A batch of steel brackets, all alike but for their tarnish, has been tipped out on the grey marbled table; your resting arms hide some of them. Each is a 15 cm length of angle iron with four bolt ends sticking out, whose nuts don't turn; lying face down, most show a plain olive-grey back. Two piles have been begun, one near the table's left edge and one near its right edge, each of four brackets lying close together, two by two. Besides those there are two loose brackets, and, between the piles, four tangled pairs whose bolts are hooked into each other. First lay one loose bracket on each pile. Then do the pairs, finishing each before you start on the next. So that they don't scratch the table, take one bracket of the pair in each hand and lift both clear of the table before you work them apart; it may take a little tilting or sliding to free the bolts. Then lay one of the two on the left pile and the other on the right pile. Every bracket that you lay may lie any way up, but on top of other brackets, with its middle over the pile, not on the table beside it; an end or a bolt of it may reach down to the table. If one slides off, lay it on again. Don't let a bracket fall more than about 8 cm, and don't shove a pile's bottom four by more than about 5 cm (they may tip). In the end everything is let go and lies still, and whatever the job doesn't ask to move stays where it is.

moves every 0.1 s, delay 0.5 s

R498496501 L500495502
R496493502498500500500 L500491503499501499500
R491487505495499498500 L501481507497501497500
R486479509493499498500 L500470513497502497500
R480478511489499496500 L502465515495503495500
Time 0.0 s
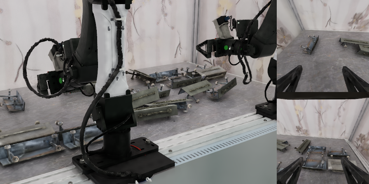C517 R563555589437510577577498564097 L431574513440538570577503564096

R480488508484500494500 L506473512492503492500
R482498504479501491500 L511482506488503490500
R485502500477502489500 L514484501486503489500
R489501495477502488500 L517483496485504488500
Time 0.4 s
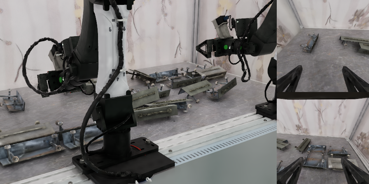C517 R562554590436514576577499564097 L431572514441542569577504563096

R492498490478502487500 L518479493485503488500
R496497484478502486500 L521477488485503488500
R499495480479502485500 L524477483485503488500
R503494475479503484500 L527477476484503488500
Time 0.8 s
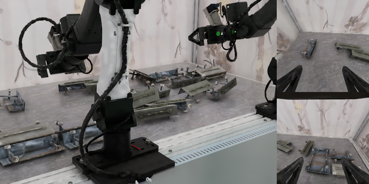C517 R555547593435525572575503567097 L431561519445548569579503561096

R507493471479503483500 L529475472484503488500
R513494468480503482500 L530474467484503488500
R517495466481503481500 L531475464485502488500
R518501472484503483500 L526483467487501491500
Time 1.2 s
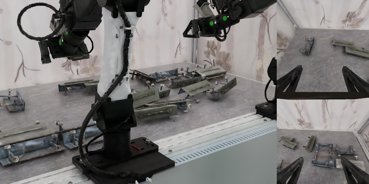C517 R550544590438545564574508566097 L435553519453561564582502557096

R521501471486502483500 L526485465488501491500
R523498470486502483500 L527483463488501491500
R522494471488502485500 L525480464489501492500
R523490472490502486500 L524478465491501493500
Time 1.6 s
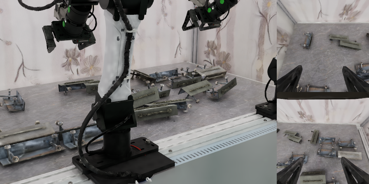C517 R549537583445563555575509565097 L442543514462572557584501554096

R525493473491502487500 L523483465491501494500
R524493475492502487500 L521487467492500494500
R521493479493502489500 L519489471493500495500
R518494482495502491500 L515490476494500496500
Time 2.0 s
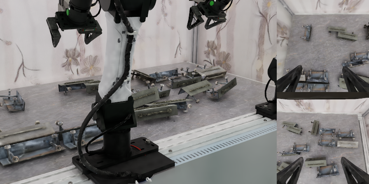C517 R553535575455576546576507564097 L449538506469581550585500553096

R515497488496502492500 L511492482496500497500
R513498489497501493500 L510492484497500498500
R512495491498501494500 L509492486497500498500
R511494492498501495500 L508491486
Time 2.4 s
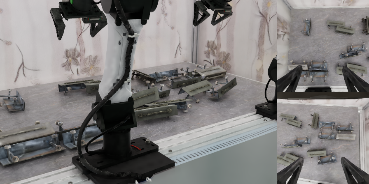C517 R557531567462584539577504564097 L454532498474586544585499552096

R510493492499501495500 L508490487
R510493492499501495500 L508491486498500498500
R510494492499501495500 L508491487
R509496494499501496500 L506492490
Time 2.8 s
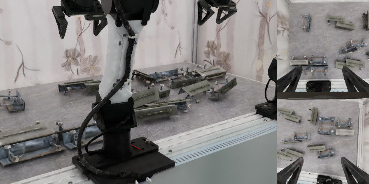C517 R561531564467587536577503564097 L457531494476588541586499552096

R507497497499501497500 L505495491
R506497498 L503495493
R504497499 L503495494
R504496499 L503494494
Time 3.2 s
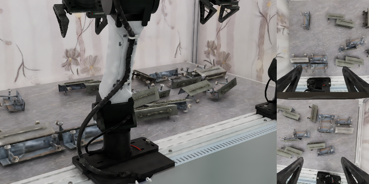C517 R562529562470589534577502564097 L458529492478589539586499551096

R504496499 L502494495
R503497500 L502495495
R502499500 L501497497
L501500498
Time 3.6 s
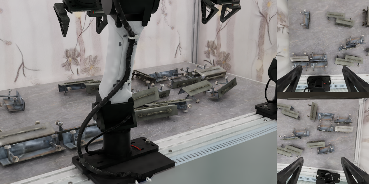C517 R563529561471590533577501564097 L459529491479590538586499551096

hold
hold
hold
hold
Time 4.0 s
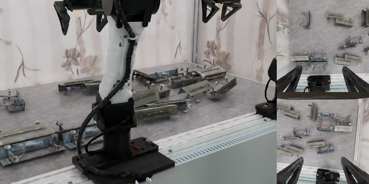C517 R564528560472590534577501564097 L460528490478590539586499551096

R495497502502497499476 L495497505500500501465
R491495505503495498476 L490493509499499501465
R481496510504490496474 L480494520498500502464
R475499515506485494486 L473499528496500503481
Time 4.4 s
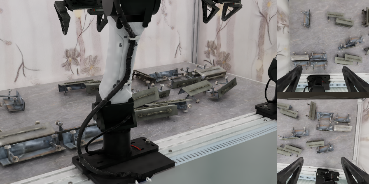C517 R565528560473590534578500563097 L460528489478590539586498551096

R476502514506485494493 L473504525496500503490
R474505515507484494490 L471507527496501504485
R471504516508483495490 L468507528498501506485
R470503517508483496494 L467506528498501506492
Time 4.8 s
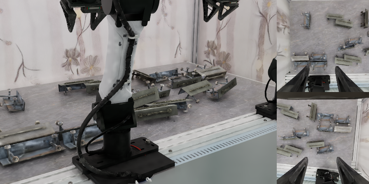C517 R563527561473590534576499565070 L459526491478589539586498551058

R468507518509482496495 L465510528498501506500
R467509518509482495495 L463512529498501507500
R469508516509483496500 L465512526499501507500
R466510516509482496500 L464515526498501506500
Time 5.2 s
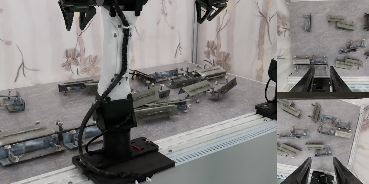C517 R555529565475591533567491574053 L452527499478591535586500552033

R466512516509482496500 L462517526498501506500
R468510515508483496500 L464515524499501506500
R466513515509482496500 L464519522498501506500
R465515515509482496500 L463520522498501506500
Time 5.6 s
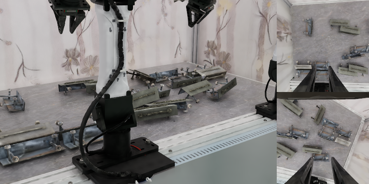C517 R547532569475591534553483583046 L444531508477592532586504551030

R468514513509483496500 L465519521498501506500
R467517513509483496500 L464523520498501506500
R466518513509482496500 L463525519498501506500
R468517512508483496500 L465522517498501506500
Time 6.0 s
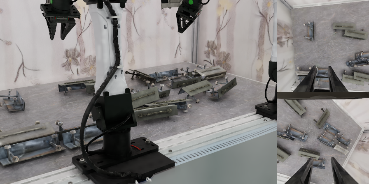C517 R538538573475590535538476589046 L435537515475592530586507551030

R467520511508482496500 L463525517498501506500
R466522510509482496500 L463527516498501506500
R469520509509483496500 L465525514498501505500
R468523509509483496500 L465528513498501505500
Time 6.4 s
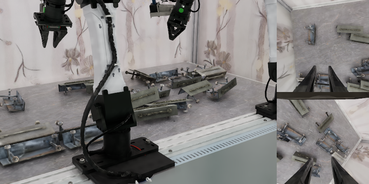C517 R529544576475590536522469593046 L427544521473592528586510550030

R467526510509482496500 L465530512498501505500
R470524509508484496500 L467528510498501505500
R472525508508485496500 L469528509498501505500
R475522507507486497500 L472525507498501505500
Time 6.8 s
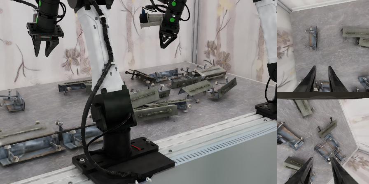C517 R520553578475590536505464593046 L419553526472593526586513549030

R478519507507487498500 L475522506499501505500
R481517506506489498500 L477519505499500504500
R483514506505491499500 L479516504499500504500
R487509504504493500500 L483513502499500504500
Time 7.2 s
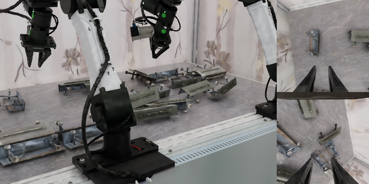C517 R512562579475589537488459590046 L411562529471593523586515548030

R489507504503494500500 L485511501499500503500
R491507504503495500500 L486511500498500503500
R491509504503496499500 L486513500498500503500
R492511503502496499500 L486514499498500503500
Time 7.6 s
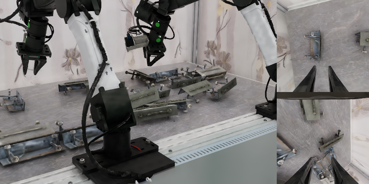C517 R507569580474589538477456587046 L407569531470593523586516548030

R492511503502496499500 L486513499498500503500
R493509503502496500500 L487513498498500502500
R494506503502497500500 L488512498
R495504502502497500500 L489510498
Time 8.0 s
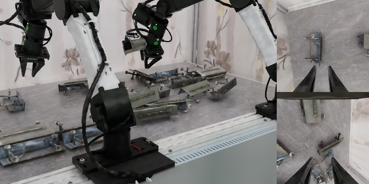C517 R504571581473588539473454585046 L405570532469592523586517547030

R496504501 L490507498
R497503501 L491505498
R497504501 L491505498
R497504501 L492505498
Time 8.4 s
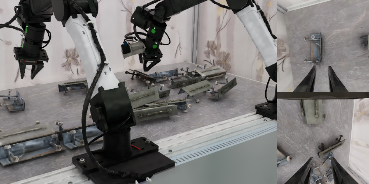C517 R503574582473588539471454584046 L404573533469592523586517547030

R498503501 L495504498
R499502501 L497502499
L499500500
hold
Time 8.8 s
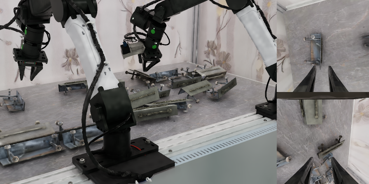C517 R503574582473588540470453583046 L403574533469592522586518547030

hold
hold
R500506503 L499505500501500499500
R500511506 L497509501501500498500
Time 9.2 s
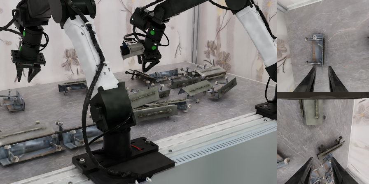C517 R502575582472587540469452582046 L401575532467592521586520547030

R497520510 L493519503502501496500
R496527513499500501500 L492528504502501495500
R494528513 L492530507503501495500
R495526515 L493526510503502497500
R495521513 L496520512503502498500
R495517511 L496516513503502499500
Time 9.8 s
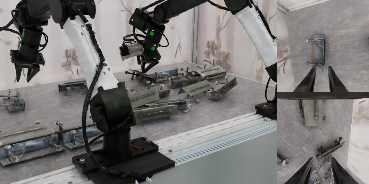C517 R501576583472587540468452582046 L400575532467592522586520547029

R495510509 L497510511504502499500
R495504508 L498506509504501499500
R496499507499500503490 L500502507503501499491
R497497506499501503490 L501501505502501499491
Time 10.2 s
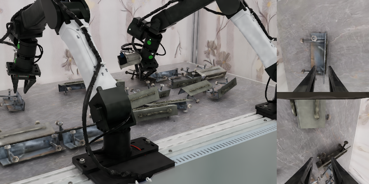C517 R499585585473587540467452582046 L397586532470593521586517548029

R498497505499501502494 L502501504502501498495
R499498504 L502501504
R500499504 L502500504
R501500503 L502500504
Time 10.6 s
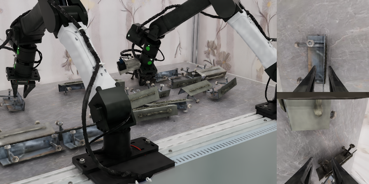C517 R498590587473587540467452582044 L395589534470593522587517547027

R501500503498500501464 L502500503501501499479
R501500502499500501464 L502500502501501499479
R500500501499500500485 L501500501500500499494
R501501500499500500488
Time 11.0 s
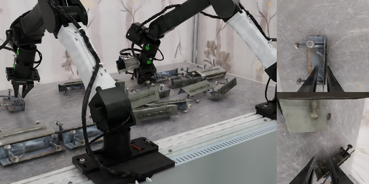C517 R498589587472587541468452581036 L395590534470593522587517547021

R501501499499500500488
R501501499500500499488
R502497500 L501497499
R502493500 L501493499
